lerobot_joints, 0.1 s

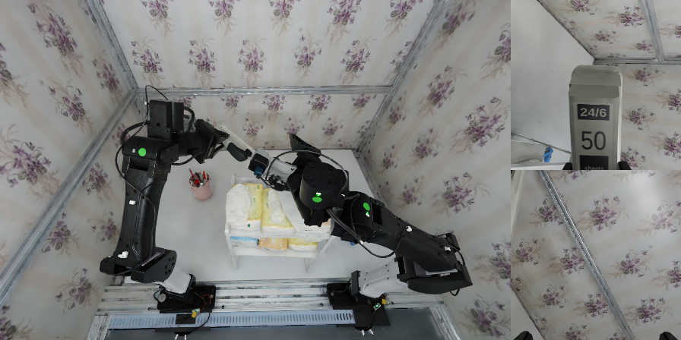R joints 74 84 108 -29 61 -57, 231 -12 520, 98 22 -4, 14 -45 88, 76. L joints -14 90 131 -72 26 -66, 327 151 471, 65 -60 -46, 22 -44 87, 25. Camera -131 69 876, 64 -2 -77, -2 -100 1
{"right_j1.pos": 74.0, "right_j2.pos": 84.1, "right_j3.pos": 108.0, "right_j4.pos": -29.4, "right_j5.pos": 61.5, "right_j6.pos": -57.0, "right_grip.pos": 81, "left_j1.pos": -13.6, "left_j2.pos": 90.3, "left_j3.pos": 131.1, "left_j4.pos": -72.1, "left_j5.pos": 25.9, "left_j6.pos": -66.1, "left_grip.pos": 27}

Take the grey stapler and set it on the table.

{"right_j1.pos": 81.9, "right_j2.pos": 87.3, "right_j3.pos": 112.8, "right_j4.pos": -35.6, "right_j5.pos": 63.6, "right_j6.pos": -63.4, "right_grip.pos": 75, "left_j1.pos": -22.0, "left_j2.pos": 90.7, "left_j3.pos": 132.8, "left_j4.pos": -63.4, "left_j5.pos": 26.9, "left_j6.pos": -78.9, "left_grip.pos": 0}
